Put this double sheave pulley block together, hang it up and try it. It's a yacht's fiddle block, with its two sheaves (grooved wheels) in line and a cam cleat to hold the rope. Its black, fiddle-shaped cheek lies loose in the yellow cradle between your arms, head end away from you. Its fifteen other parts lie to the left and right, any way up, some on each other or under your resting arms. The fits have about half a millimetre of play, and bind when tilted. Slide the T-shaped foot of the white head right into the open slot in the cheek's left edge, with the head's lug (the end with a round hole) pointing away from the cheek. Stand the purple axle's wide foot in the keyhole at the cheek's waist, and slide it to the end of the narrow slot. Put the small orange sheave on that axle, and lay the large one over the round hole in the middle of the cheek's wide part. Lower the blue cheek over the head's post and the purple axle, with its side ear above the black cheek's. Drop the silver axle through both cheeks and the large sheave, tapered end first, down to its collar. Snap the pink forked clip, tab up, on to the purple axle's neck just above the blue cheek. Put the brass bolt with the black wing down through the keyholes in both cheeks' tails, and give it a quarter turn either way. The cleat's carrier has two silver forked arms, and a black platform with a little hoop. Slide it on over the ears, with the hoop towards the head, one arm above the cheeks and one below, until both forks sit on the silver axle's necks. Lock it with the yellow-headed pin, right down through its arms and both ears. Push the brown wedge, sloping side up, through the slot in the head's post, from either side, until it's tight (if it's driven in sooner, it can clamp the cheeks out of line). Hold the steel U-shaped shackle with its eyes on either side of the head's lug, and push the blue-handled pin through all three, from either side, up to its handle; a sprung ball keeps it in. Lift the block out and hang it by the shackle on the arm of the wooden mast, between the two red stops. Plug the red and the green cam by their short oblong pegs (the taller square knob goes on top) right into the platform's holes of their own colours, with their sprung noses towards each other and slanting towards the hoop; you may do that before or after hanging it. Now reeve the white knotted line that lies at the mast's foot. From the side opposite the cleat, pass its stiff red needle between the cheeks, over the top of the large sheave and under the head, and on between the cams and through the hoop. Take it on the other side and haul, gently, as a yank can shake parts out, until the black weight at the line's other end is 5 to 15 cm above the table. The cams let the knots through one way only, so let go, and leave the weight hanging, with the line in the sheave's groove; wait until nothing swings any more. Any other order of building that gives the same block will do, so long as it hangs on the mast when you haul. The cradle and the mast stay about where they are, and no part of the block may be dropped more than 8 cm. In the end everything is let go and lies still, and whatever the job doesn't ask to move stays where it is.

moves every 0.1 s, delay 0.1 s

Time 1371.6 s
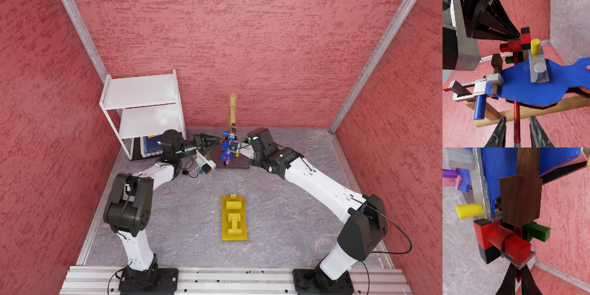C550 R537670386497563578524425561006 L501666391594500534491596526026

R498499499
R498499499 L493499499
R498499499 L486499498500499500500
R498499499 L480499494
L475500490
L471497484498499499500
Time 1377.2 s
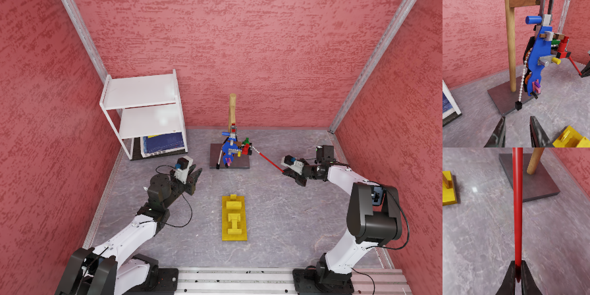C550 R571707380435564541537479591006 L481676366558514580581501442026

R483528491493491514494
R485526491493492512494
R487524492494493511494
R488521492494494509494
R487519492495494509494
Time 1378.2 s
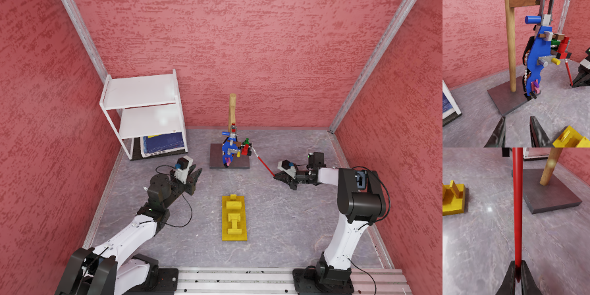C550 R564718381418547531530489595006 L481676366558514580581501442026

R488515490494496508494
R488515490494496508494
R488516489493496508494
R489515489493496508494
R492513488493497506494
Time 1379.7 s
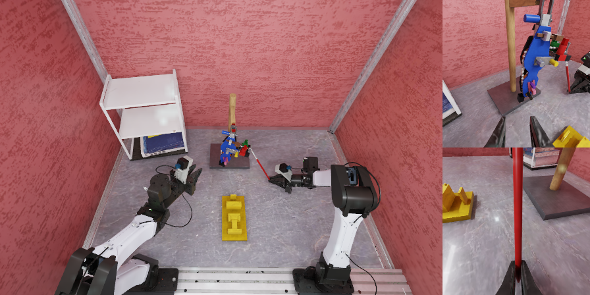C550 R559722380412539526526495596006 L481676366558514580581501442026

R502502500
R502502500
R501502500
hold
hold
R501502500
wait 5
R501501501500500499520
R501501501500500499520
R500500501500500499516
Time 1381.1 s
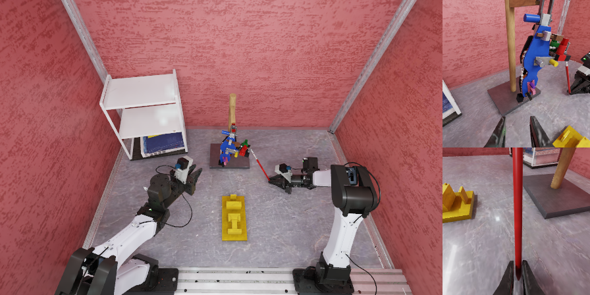C550 R559723379412540525527498596017 L481676366558514580581501442026

R498495501
R498492502503498502500
R499492503504498502500
R505490502503499502500
R510488501503499502500
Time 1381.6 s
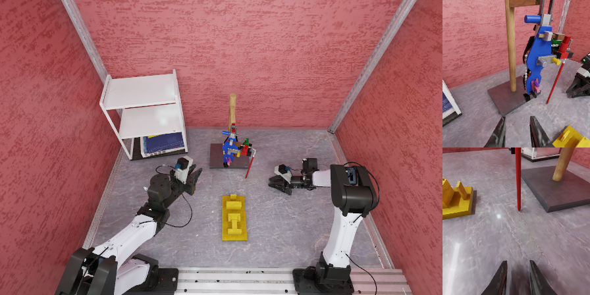C550 R559725378413543525527499596025 L481676366558514580581501442026

R515485499503499502500
R518481499504499502500
R522474494504498502500
R525466489504498502500
R525452476504497502500
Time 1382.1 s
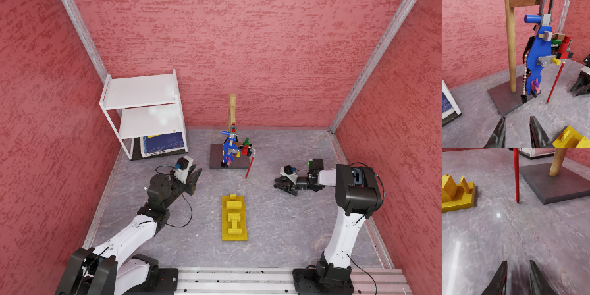C550 R567724377414543526528500596025 L481676366558514580581501442026

R522442464504497503500
R518437454503497503500
R516438449501498504500
R508458459499498505500
R500477471497497505500
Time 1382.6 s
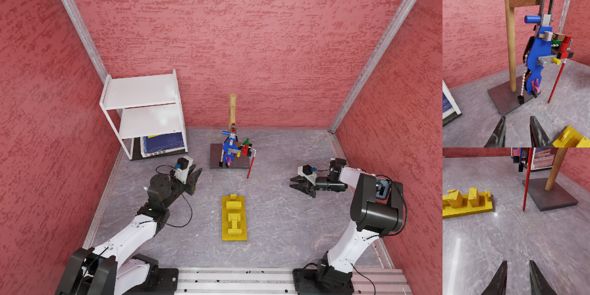C550 R578705365415543529529494596025 L481676366558514580581501442026

R494490483497497505500
R493493490498498504500
R494494494499499504500
R495494495499499504500
R496494496499499503500
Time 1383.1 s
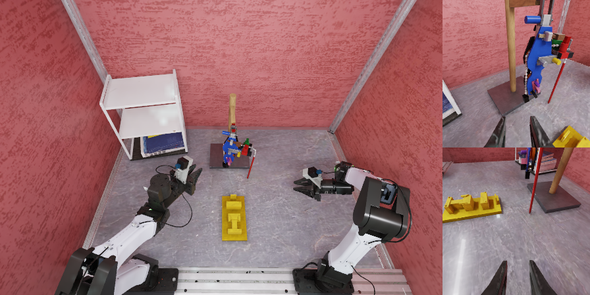C550 R578702360413542526527496596025 L481676366558514580581501442026

R497496497
R498497499
R499498501
hold
hold
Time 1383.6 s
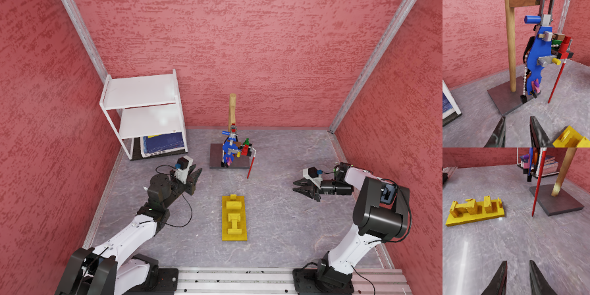C550 R577701360412540525527498596025 L481676366558514580581501442026

hold
hold
hold
hold
hold
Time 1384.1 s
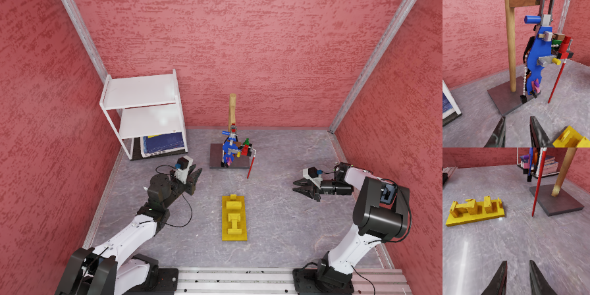C550 R577701360412540525527498596025 L481676366558514580581501442026

hold
hold
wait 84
L513494503503497500513
L527488507505495501513
L532485509507494501507
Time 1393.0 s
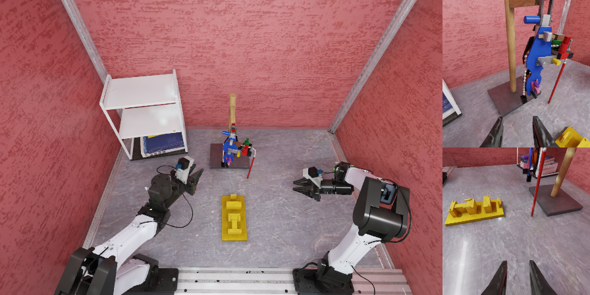C550 R577701360412540526527497596025 L486675366558513580581502441039

L529481515508489501514
L526480517509485500514
L523480517509484500507
L524480516508483499500
L520481516508482499500
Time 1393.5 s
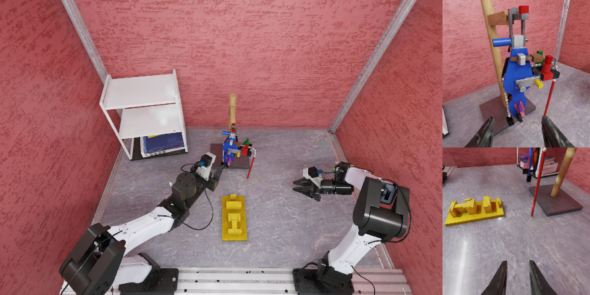C550 R577701360412540526527497596025 L501670369552508585585507447052

L519482515507483499500
L511487512505485499500
L507491511504486499500
L506493509503488499500
L508495508503490499500
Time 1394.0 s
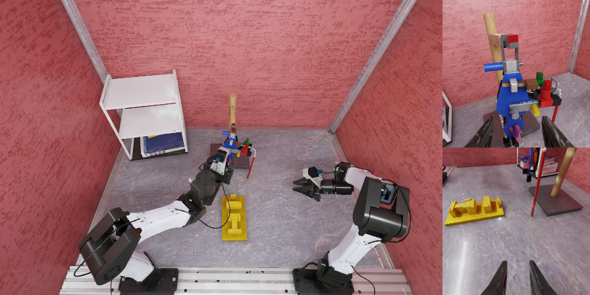C550 R577701360412540526527497596025 L510663373537501593592508463052

L508497506502491500500
L507498505502492500500
L507499505501493500500
L506500505501494500500
L506500505501494501500
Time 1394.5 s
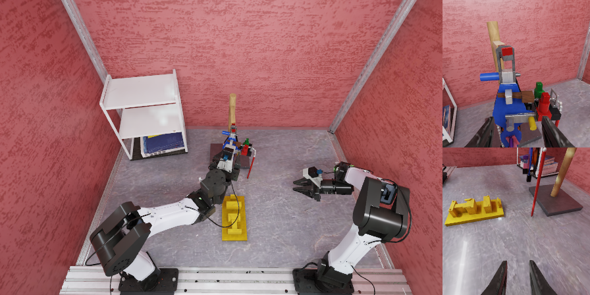C550 R577701360412540526527497596025 L513660374530498595595508471052

L507501504501495501500
L505502503501497501500
L503504502
L501505501
L502506501
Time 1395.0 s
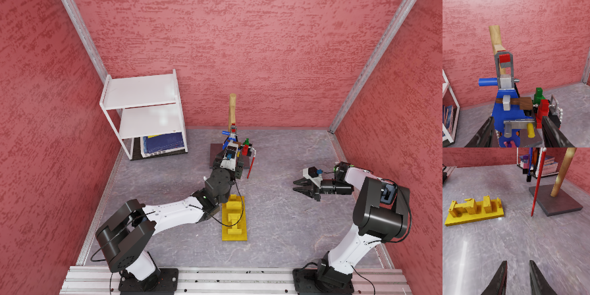C550 R577701360412540526527497596025 L514659375526497596596507474052

L502506501
L503506501
L502504500
L501502500
hold
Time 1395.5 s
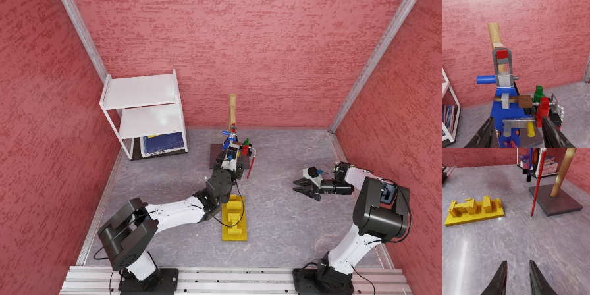C550 R577701360412540526527497596025 L515661375526497597596509474052

hold
hold
hold
L500502506500499500500
L500502512500498500500
L500501513
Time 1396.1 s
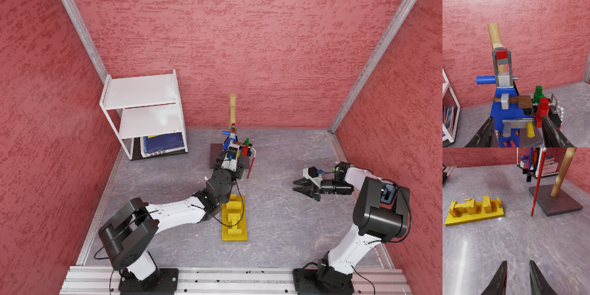C550 R577701360412540526527497596025 L516662376526498597596509474052

L500498513
L498496512501498499500
L499496511
L500497510
L500497510
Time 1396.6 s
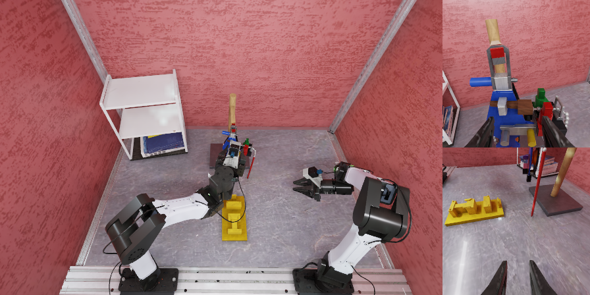C550 R577701360412540526527497596025 L516662379524498597597509476052

L499496511
L500496511
L500497508
L501498505
L500499503
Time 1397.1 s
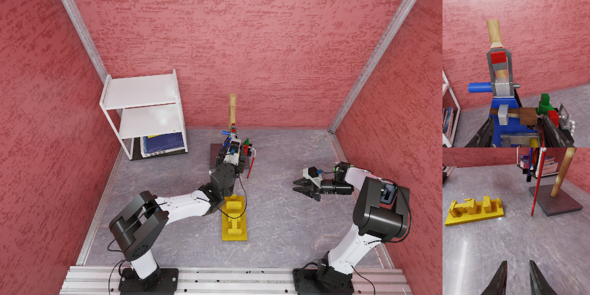C550 R577701360412540526527497596025 L516662382523497597597509478052

L500499503
L500499503
L500498503
L500498503
hold
hold
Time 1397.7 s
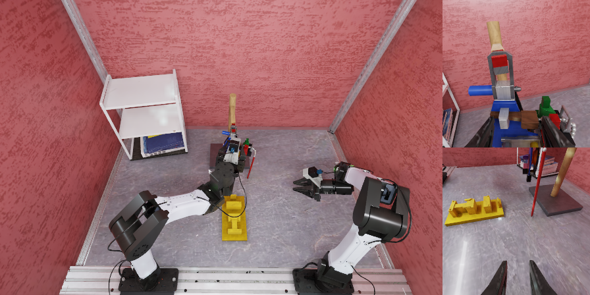C550 R577701360412540526527497596025 L516660383523496597597508477052

L500502500
L500503500
L500503500
L500502500
hold
hold
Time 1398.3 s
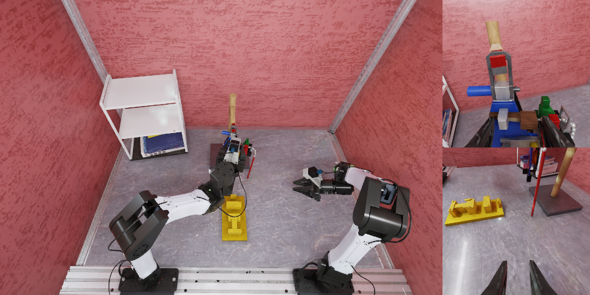C550 R577701360412540526527497596025 L517661383524497597597509477052

hold
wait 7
L500500500500499500494
L500500500500499500494
hold
hold
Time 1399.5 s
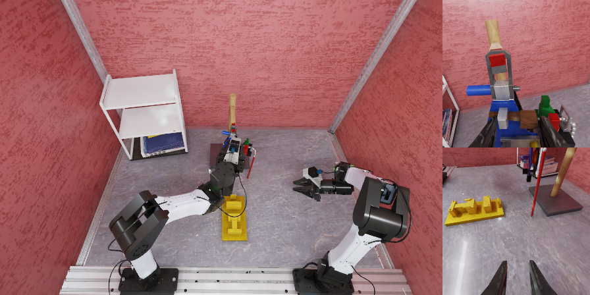C550 R577701360412540526527497596025 L517661383524497597597509477047

hold
hold
hold
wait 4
L500500500500500500495
L500500500500500500495
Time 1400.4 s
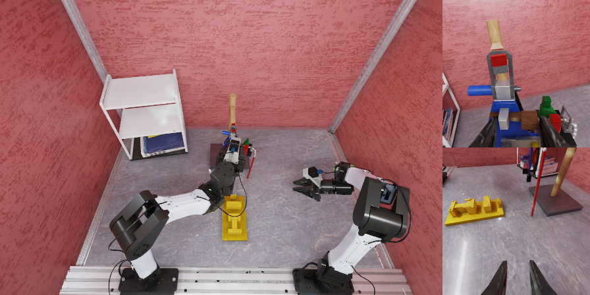C550 R577701360412540526527497596025 L516661383523497597597509477045

hold
hold
hold
hold
hold
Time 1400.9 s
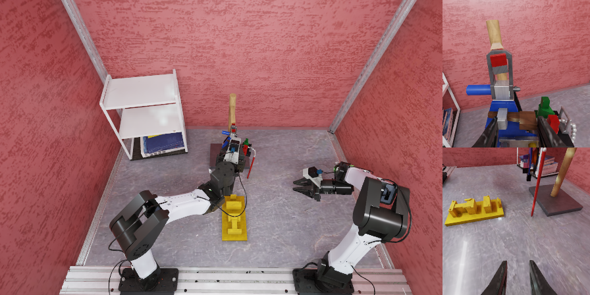C550 R577701360412540526527497596025 L516661383523497597597509477042

hold
hold
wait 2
L500500500500500500494
L500500500500500500494
hold
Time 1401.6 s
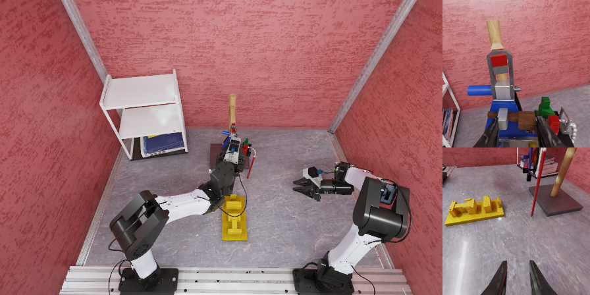C550 R577701360412540526527497596025 L516661383523497597597509478040

hold
hold
L500500500500501500507
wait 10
L501500499500501500514
hold
L500500499500500500496
L498500500500499500488
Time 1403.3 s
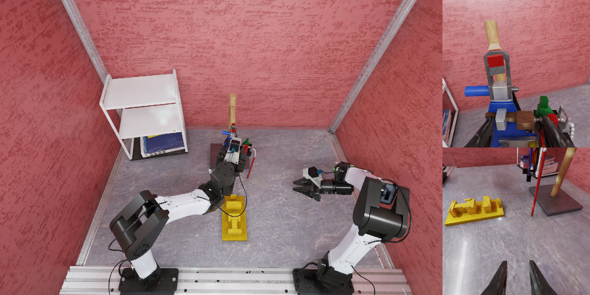C550 R577701360412540526527497596025 L517661383524497597597509476050

L497500500500498500493
L497500500
L498500500
L497500500
L498500500
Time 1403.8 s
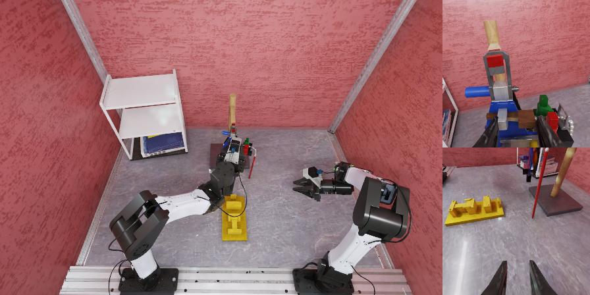C550 R577701360412540526527497596025 L517661383524497597597509476041

hold
hold
hold
hold
L499500500500500500505
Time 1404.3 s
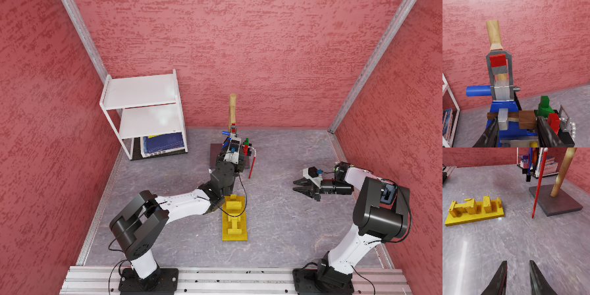C550 R577701360412540526527497596025 L516661383523497597597509477041

L499500500500500500505
hold
hold
hold
hold
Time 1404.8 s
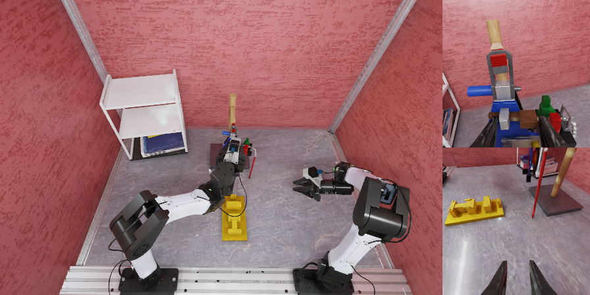C550 R577701360412540526527497596025 L516661383523497597597509477046

L501500500500501500507
L501499500500501500507
hold
hold
hold
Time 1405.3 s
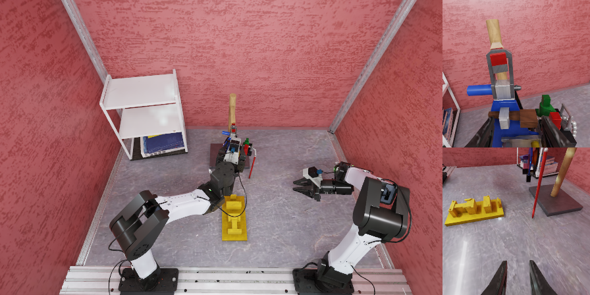C550 R577701360412540526527497596025 L516662383523497597597509477052

hold
L501500494
L502500489
L500499485
L498497483
L493496477501500499500
L488498473501500499500
L477503475499503499500
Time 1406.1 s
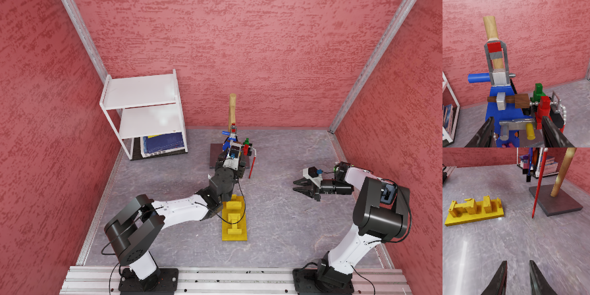C550 R577701360412540526527497596025 L515664375526499597596510474052

L469506480498506498500
L469507486497507498500
L469512489495509498500
L474516490494511498500
L478520489493512499500
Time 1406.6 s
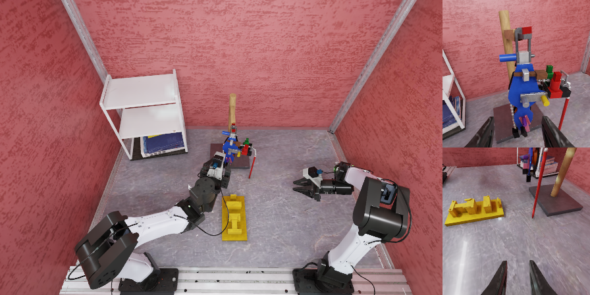C550 R577701360412540526527497596025 L501667368532503595594509468052

L489514493494510499500
L494512493494509499500
L494511494494507498500
L490512494494506498500
L491510495495504498500
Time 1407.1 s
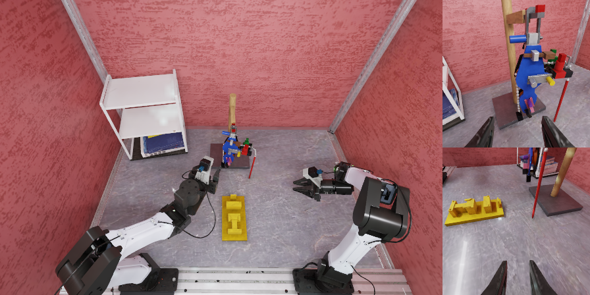C550 R577701360412540526527497596025 L495671366540508592591506460052

L493509496496504498500
L495508496496504499500
L494507497496503499500
L494505497497503499500
L493506497497502498500
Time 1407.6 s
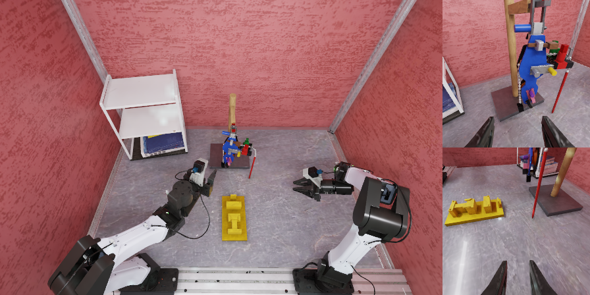C550 R577701360412540526527497596025 L491673364543512589590504456052

L495506498497502499500
L498504499
hold
hold
hold
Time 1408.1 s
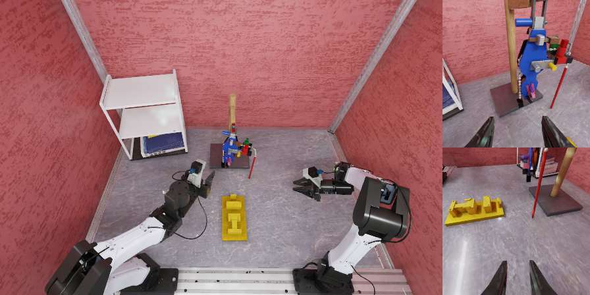C550 R577701360412540526527497596025 L490675363545514588589503454052

hold
hold
hold
hold
hold
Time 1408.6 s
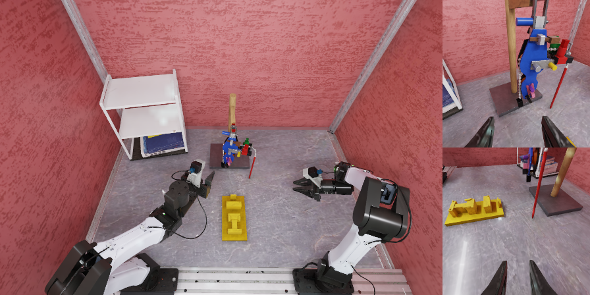C550 R577701360412540526527497596025 L490675364545514588589502454052

hold
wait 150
L510511505499498494485
L519522510498496489485
L521526512497494487491
L521523512498492483483
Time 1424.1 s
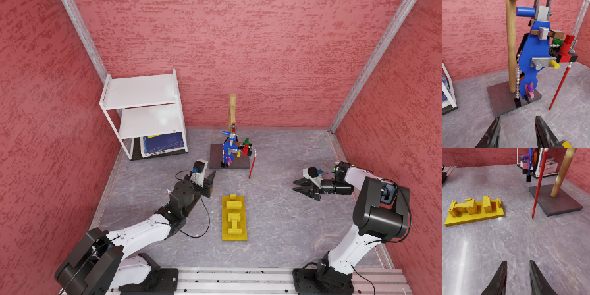C550 R577701360412540526527497596025 L494681366544516588590497456038

L518515515501490478484
L514509514502490479492
L514506515502490478500
L514499514504490478500
L515501514504490479500
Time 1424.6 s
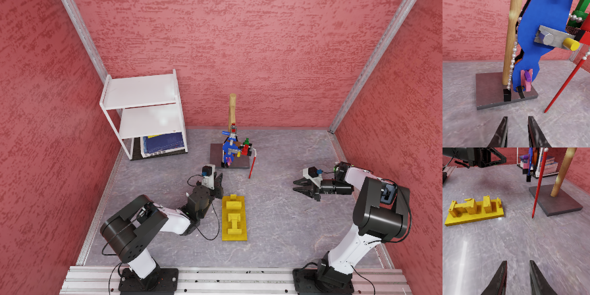C550 R577701360412540526527497596025 L503694372537512592591478466022

L509502508502493484500
L506502506502493486500
L505500505502494488500
L507505505501495489500
L506508503500496492500
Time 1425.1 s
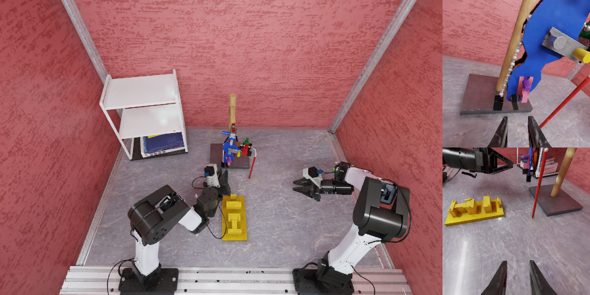C550 R577701360412540526527497596025 L507696376532506595589465472022

L505507502499496493500
L505507501499497494500
L505507501499497494500
L504510501499497495500
L504510500499498496500
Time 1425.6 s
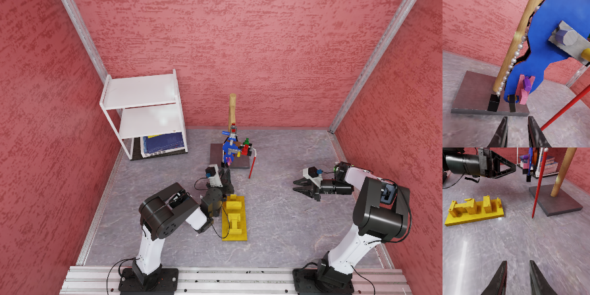C550 R577701360412540526527497596025 L509698378528503596587457476022

L503507499
L502505498
L501503497
L501504497
L501505497
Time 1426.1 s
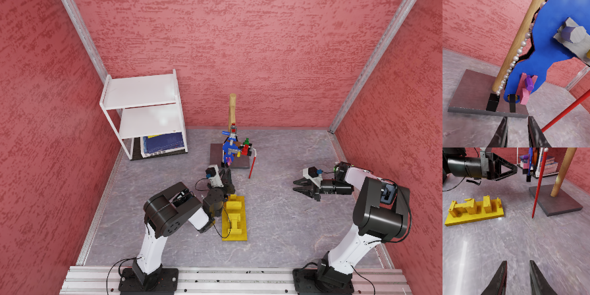C550 R577701360412540526527497596025 L509699378527502596586455477022

L501506497
L501506497
L500505498
L499504499
L499503499
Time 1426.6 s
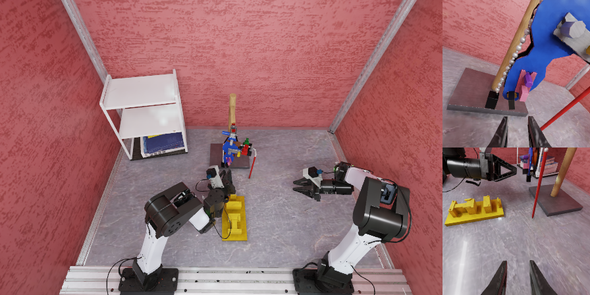C550 R577701360412540526527497596025 L510699378527503596586454477022

L499502499
L499502499
L499502499
L499502499
L500502499
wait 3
L498503506
L498504511500498500500
L498504513
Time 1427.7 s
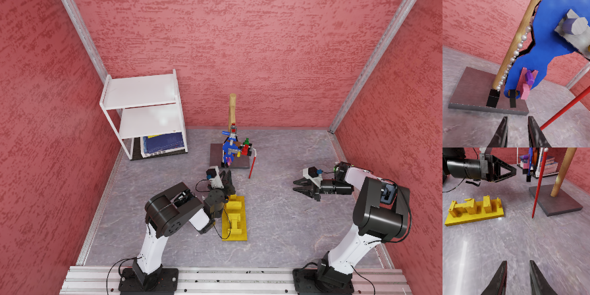C550 R577701360412540526527497596025 L510701378527504596587455478022

L500499515
L500495515
L501495512
L502497511
L503497511
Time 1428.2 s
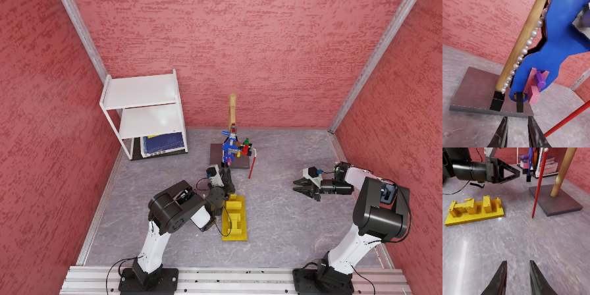C550 R577701360412540526527497596025 L509702381524504597587455480022

L504497513
L504497514
L503498511
L503499508
L502499505
